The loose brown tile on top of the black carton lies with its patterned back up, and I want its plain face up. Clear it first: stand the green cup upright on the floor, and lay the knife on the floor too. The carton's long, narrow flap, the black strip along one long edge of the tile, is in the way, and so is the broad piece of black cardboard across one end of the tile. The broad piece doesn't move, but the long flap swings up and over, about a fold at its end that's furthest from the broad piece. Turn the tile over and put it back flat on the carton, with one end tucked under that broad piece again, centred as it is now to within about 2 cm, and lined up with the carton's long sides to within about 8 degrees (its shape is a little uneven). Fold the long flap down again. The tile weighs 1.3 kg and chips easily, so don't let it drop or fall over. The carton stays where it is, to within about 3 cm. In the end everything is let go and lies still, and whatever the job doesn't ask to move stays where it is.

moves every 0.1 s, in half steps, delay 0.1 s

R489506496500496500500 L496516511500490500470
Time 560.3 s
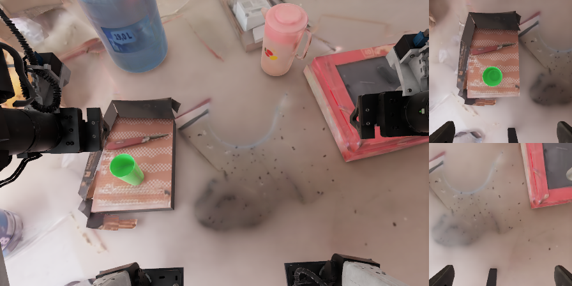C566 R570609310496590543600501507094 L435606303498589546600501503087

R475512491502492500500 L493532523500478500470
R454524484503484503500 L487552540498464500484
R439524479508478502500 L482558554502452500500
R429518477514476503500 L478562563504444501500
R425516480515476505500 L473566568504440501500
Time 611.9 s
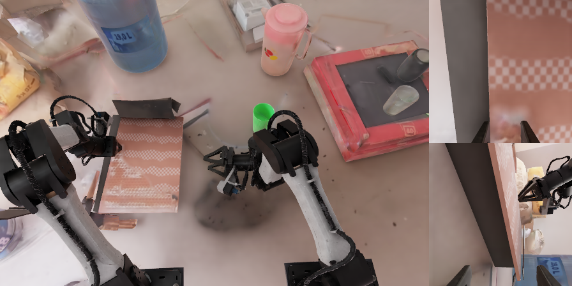C566 R484711324402518504483403519061 L406711339518593533598483493029

L627514431474506460500
L630514427474504460500
L624514428474504460500
L630512427476504460500
L626512429474506460500
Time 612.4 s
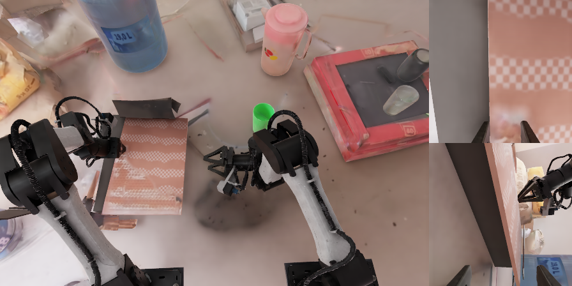C566 R484711324402518504483403519061 L409711338519592534598483493029

L628514425473506462500
L628512425473506462500
L624512424473504462500
L624512426473504462500
L598510435476502468500
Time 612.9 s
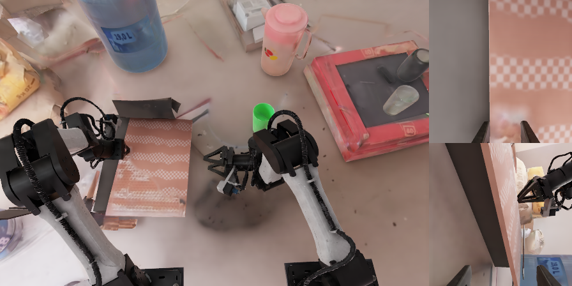C566 R484711324402518504483403519061 L412711337519592534598482492028

L578512441477500475500
L562510448480500479500
L562510448480500479500
L553510452481498484500
L546508455481496486500
L540508457482496488500
L535506458484496490500
L529506461483496492500
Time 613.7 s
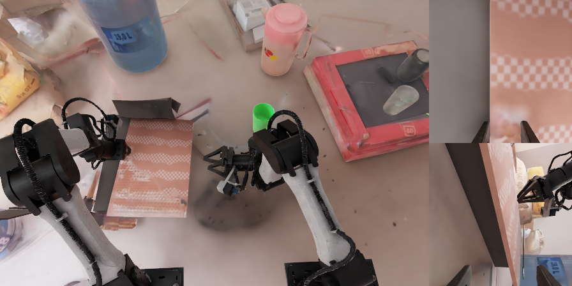C566 R484711324402518504483403519061 L413711336519592534598482493028

L524506464485494495500
L518504465486494497500
L517504467486494497500
L517504467486494497500
L517504467486494497500
L517504467486494497500
L517504467486494497500
L517504467486496497500
L517504467486496497500
L516504471489498496500
L518504473491500496500
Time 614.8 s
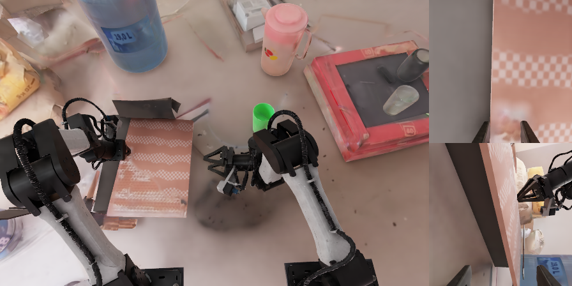C566 R484711324402518504483403519061 L412711335517593532598483496028

L517504477491500494500
L516504481493500494500
L517504485493502492500
L517504487493502492500
L517504487495502493500
L515504489495502493500
L515504489495502493500
L515504489495502493500
L515504489495502493500
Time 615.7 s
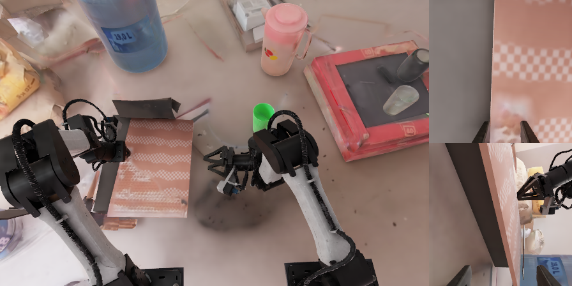C566 R484711324402518504483403519061 L412711334516594530599484497028

L514504491495502493500
L514504491497502493500
L514504493497502495500
L514504493497502495500
L514504493497502495500
L512504492497502495500
L514504493497502495500
L514504493497502495500
L512504492497502495500
L514504493497502495500
L514504493497502495500
R482502496504498501500 L506474499500498498500
R466504495508498502500 L502446502502494500500
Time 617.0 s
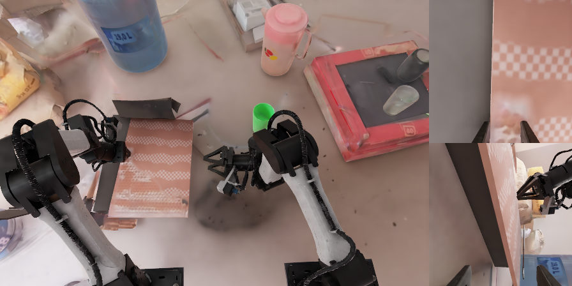C566 R483710324402518504483403519061 L413711332517595528599483498028

R466504495508498502500 L499444506504494501500
R460510494510500502500 L490420518511494504500
R460514494510500500500 L469402538524492513500
R456514497514500503500 L440384559536488522500
R451510498516500503500 L428376558545488528500
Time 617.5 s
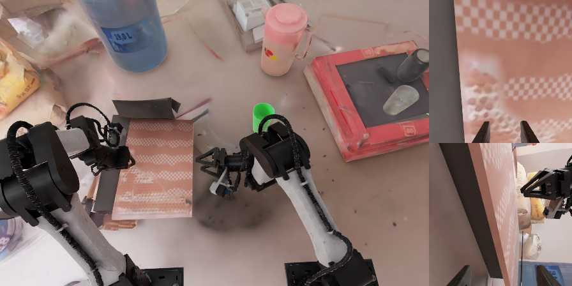C566 R476711323402518501483403514061 L420702323523596517597476502028

R453510500516500501500 L425380545547490528500
R457510501516500501500 L427388527545490528500
R471508502514500501500 L422412539542490525500
R475514501510500500500 L420412538544492526500
R476520499506500499500 L421408534545494528500
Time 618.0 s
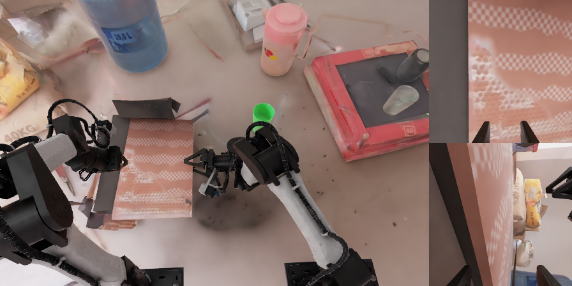C566 R467710323401516500484401505061 L420688317519595524598479504028

R469522500507500497500 L424394521547496528500
R476522497 L423402535547498530500
R478520495 L423400537547498530500
R482520498 L427402527545500530500
R478520499500502498500 L426394513545498530500
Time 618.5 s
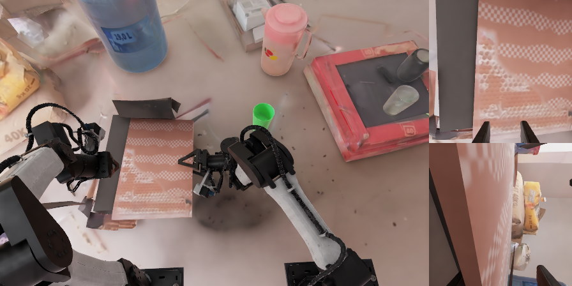C566 R462711323401516499484401501061 L419676308517593532598481505028

R482520498 L425404525544498532500
R490520498500502498460 L426400523544500532500
R498520498498504498460 L429400518542500532500
R498520498498504498460 L425392505544498532500
R496506501502502500478 L427402515542500533500
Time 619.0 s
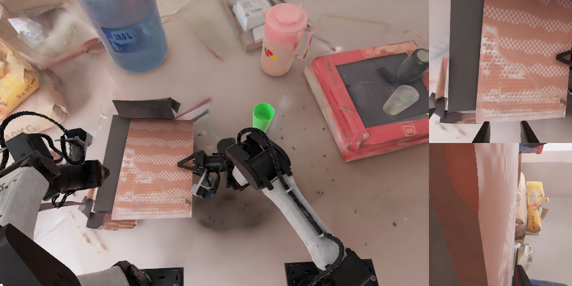C566 R461713322401516499484401500013 L417665301514591539598482506028

R496502501500502500488 L430402514540500533500
R496510501498502498489 L431400508538502533500
R496508501498502498489 L427388497540500535500
R496508501 L426396511539500537500
R498508500 L426392511541502539500
